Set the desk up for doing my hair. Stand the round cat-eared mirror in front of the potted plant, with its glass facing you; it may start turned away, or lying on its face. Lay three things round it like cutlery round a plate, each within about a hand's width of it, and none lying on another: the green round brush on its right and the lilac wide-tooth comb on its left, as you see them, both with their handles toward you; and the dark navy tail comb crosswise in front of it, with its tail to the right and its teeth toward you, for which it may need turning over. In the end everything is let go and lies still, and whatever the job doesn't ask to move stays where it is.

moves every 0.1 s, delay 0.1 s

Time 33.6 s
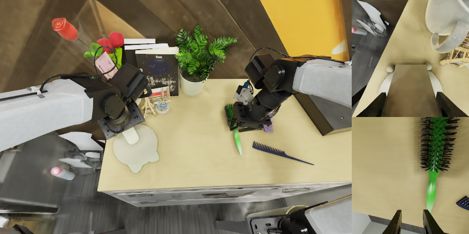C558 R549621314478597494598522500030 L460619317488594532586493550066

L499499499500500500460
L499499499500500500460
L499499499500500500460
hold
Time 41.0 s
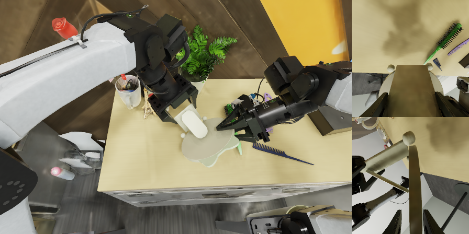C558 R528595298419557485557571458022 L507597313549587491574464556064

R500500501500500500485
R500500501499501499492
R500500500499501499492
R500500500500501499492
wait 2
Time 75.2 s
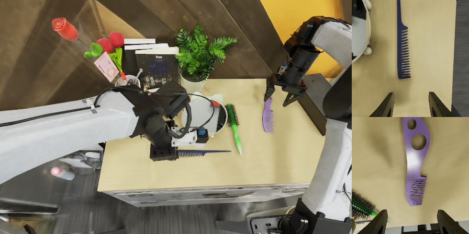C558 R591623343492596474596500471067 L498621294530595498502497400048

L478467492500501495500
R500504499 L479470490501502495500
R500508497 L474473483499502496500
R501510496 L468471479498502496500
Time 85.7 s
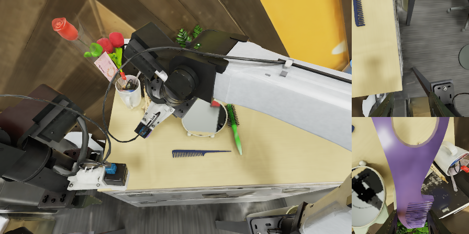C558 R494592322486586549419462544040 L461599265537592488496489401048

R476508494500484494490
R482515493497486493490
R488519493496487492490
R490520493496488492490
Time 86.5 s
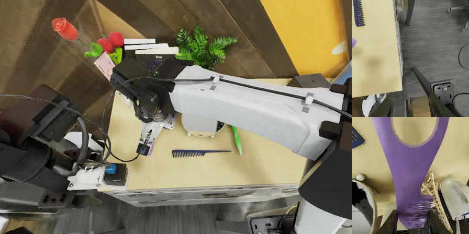C558 R487612318495593537405484526040 L461599265537592488496489401048

R502535486493489490490
R503532486493490491490
R502527488494491493490
R500522491496493496490
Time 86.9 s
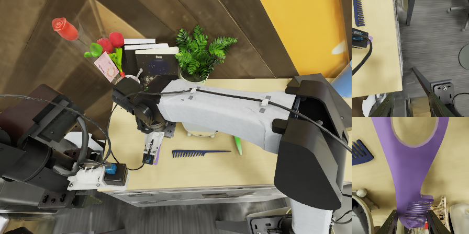C558 R488624316502595530402497519040 L461599265537592488496489401048

R500517492497495498490
R500513493498496498490
R500511493498497498490
R500509493498497498490
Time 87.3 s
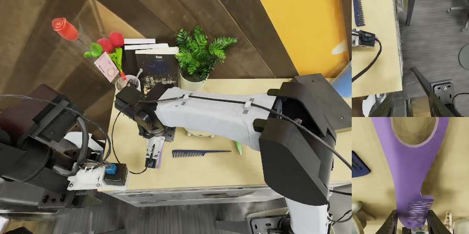C558 R489631315504596528401499516040 L461599265537592488496489401048

R500507494498497499490
R500506494499497499490
R500507494499497499490
R500508494499498499490
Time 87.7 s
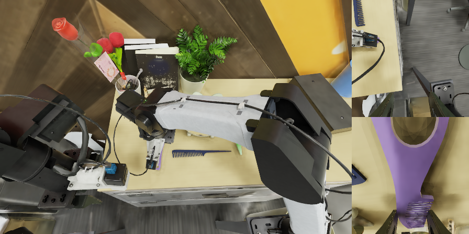C558 R489634315504596528401500515040 L461599265537592488496489401048

R500506494499498499490
R501503494
R500500495
R500498495
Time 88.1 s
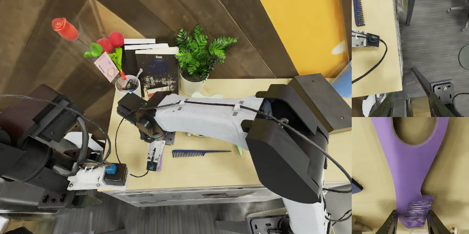C558 R489636314504596528401500515040 L461599265537592488496489401048

R500498495
R500498495
R500498496
R500498496
R500498496
R499498497
R499498498
hold
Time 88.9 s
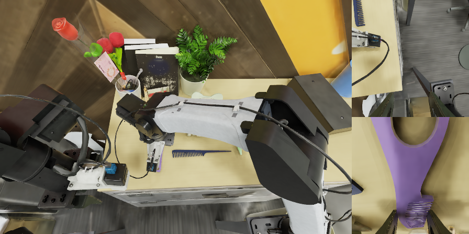C558 R488636314504596528401500514040 L461599265537592488496489401048

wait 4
R500499500499500500524
R500498500499500500524
R499499500499500501520
R497499502
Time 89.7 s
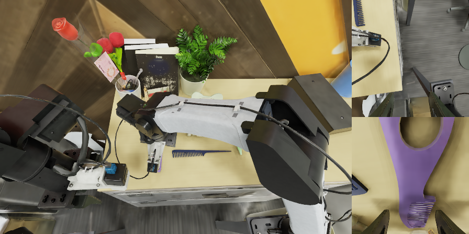C558 R489636313505596527401501513062 L461599265537592488496489401048

R498499502
R499499501
R501485497
R503471493500501500500
R516458490502506501500
R524447491505510503500
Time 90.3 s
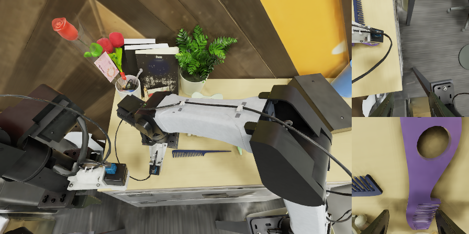C558 R492634310508597523401505512062 L461599265537592488496489401048

R532451493506514504500
R537464494506515502500
R538478495505515500500
R540483492505515498500
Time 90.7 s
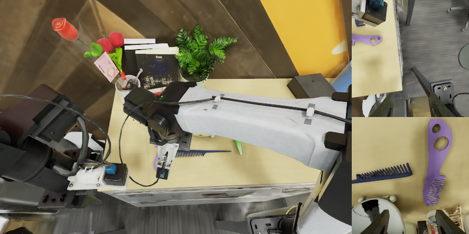C558 R500620304507597523402502520062 L461599265537592488496489401048

R542483493506515499500
R541483495507515499500
R539483492507513499500
R537484488506512499500
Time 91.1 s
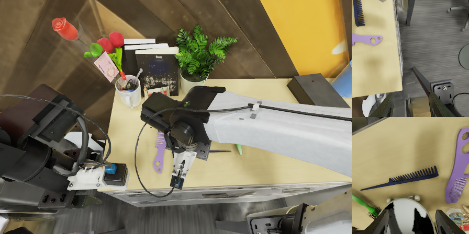C558 R512616297510597522405503530062 L461599265537592488496489401048

R533486487506510499500
R529487483507508499500
R527488478506506499500
R525489478506504499500
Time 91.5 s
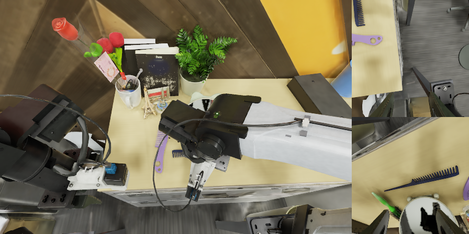C558 R523613289513597522407504536062 L461599265537592488496489401048

R523489478506503500500
R522491478506502500500
R519492481506501500500
R515494488506502500500
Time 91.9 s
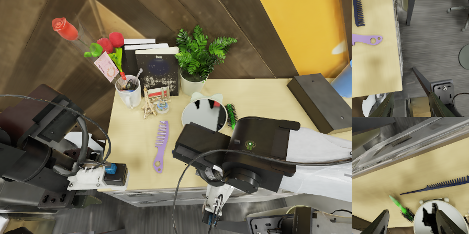C558 R530610279512597522406504534062 L461599265537592488496489401048

R513495492505501500500
R512496494505501499500
R510496495505501499500
R508497497505501500500
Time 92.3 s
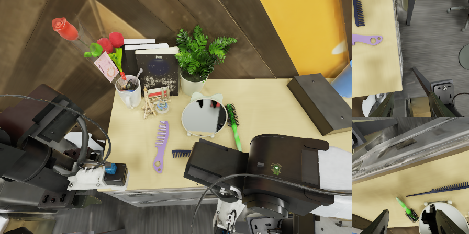C558 R533609273511597523405504531062 L461599265537592488496489401048

R508497498505501500500
R508497499505501500500
R507497499505501500500
R507497499505502500500
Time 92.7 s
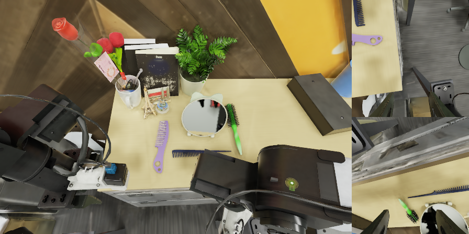C558 R535609270510597523404503529062 L461599265537592488496489401048

R506497501504502499500
R505497504504503500500
R503498505505503500500
R503498506505503500500
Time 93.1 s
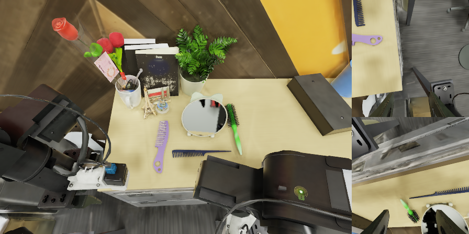C558 R536609268510597523404503528062 L461599265537592488496489401048

R503498506504503499500
R503498507504503499500
R502498506504502500500
R501499505504502500500
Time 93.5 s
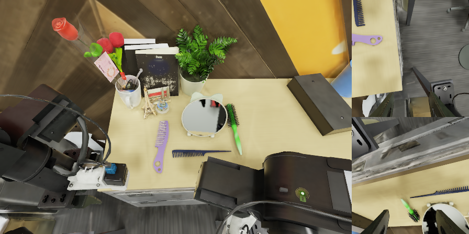C558 R537609269511596525404503529062 L461599265537592488496489401048

R501499504
R500500502
hold
hold
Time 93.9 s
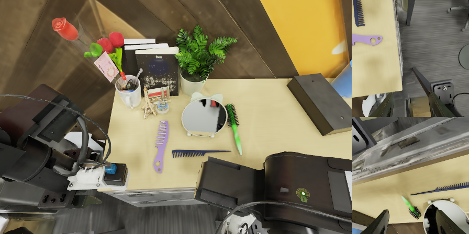C558 R537608270511596527405503531062 L461599265537592488496489401048

hold
hold
hold
hold
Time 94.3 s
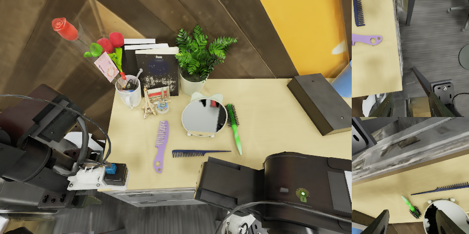C558 R537608270512595527405503531062 L461599265537592488496489401048

hold
hold
hold
hold
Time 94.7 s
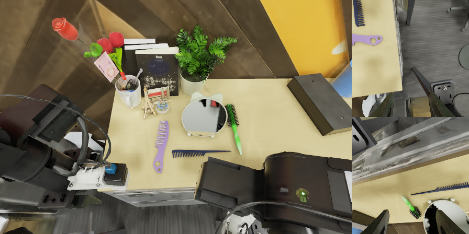C558 R537608270512595527405503531062 L461599265537592488496489401048

hold
hold
hold
hold
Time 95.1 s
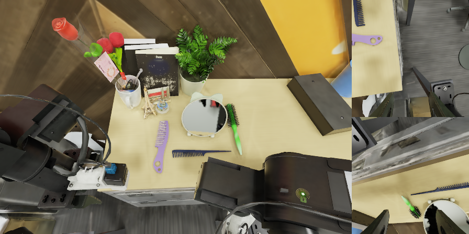C558 R537608270512595527405503531062 L461599265537592488496489401048

done
